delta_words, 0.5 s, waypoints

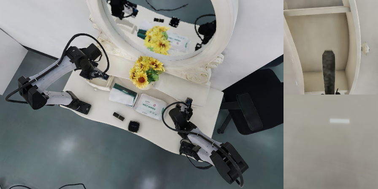R 245 1038 194, 26 59 76, 94 1 -33, 53. L -286 939 351, 3 100 0, -40 1 -92, 8. Camera 1238, -1 97 24, 100 1 0

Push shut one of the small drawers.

R right 1 up 18 near 33 tipnear 1 cw 1 tipright 2 open 1 L right 36 down 6 near 48 ccw 7 close 8
